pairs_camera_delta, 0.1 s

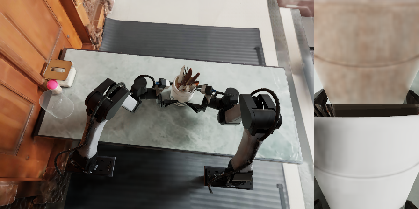R 167 -45 917, -92 -31 23, 38 -85 36, 93. L 83 -60 924, 99 -5 14, 10 93 -36, 93. Camera 897, 1 -37 -93

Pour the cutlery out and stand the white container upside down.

R: position x=-16 y=+2 z=+2 rotation rx=+0.1 ry=-0.8 rz=-1.9 | L: position x=+14 y=+10 z=-4 rotation rx=-0.9 ry=+0.6 rz=+1.8
